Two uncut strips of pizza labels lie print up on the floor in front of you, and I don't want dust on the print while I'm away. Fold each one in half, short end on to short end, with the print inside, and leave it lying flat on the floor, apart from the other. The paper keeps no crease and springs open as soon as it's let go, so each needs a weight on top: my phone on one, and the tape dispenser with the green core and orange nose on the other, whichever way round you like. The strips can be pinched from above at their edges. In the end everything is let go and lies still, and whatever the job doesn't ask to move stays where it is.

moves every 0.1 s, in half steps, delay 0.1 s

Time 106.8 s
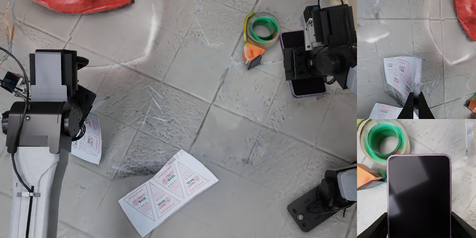C574 R572721350495592539599500513077 L450691313486592537548473584009

L499510502
L499510502
L499510502
L499508502
L500506500
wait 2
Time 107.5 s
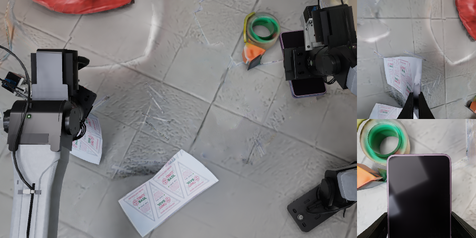C574 R572721350495592539599500513077 L450692313486592536548474584009

hold
R474500493502494501490 L496502491514500493492
R446500484502488501490 L490506482529500485492
R429500478500486500490 L489504462537502479492
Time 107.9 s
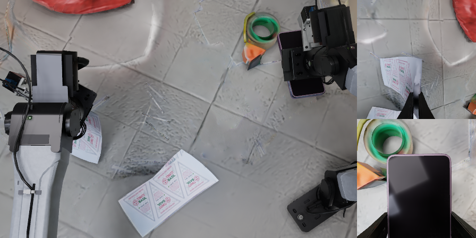C574 R569721350493591540599500517077 L449695315487590541547470583009

R429506474498488499490 L490482453544504476493
R431506475498490499490 L492482445545506474493
R432506476499492497490 L492496438541506474493
R431508477499492497490 L490514430539506473492
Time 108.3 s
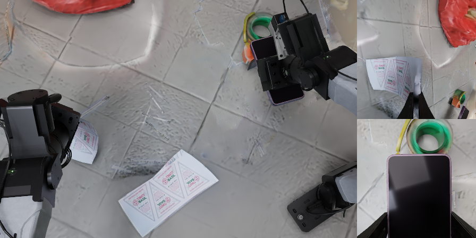C574 R555720345487591539595501530077 L444695310495578562541444573009

R431512477498492496490 L491520428539506473492
R433518479496492495490 L492528426532506476492
R433518479496492495490 L494536427524506477492
R433518479496492495490 L497546434517504480493
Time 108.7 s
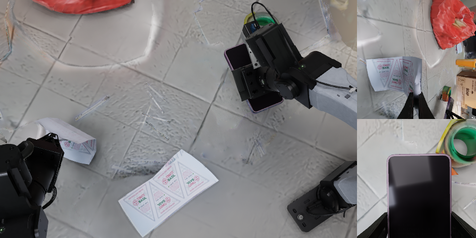C574 R541720341482591538592501540077 L439700300502563577534427559009

R432518480498492496490 L499554442514502483492
R432518480499492494490 L506562457507502485492
R429518481499492494490 L509570468501502487493
R429518481499492494490 L515574488500502488492
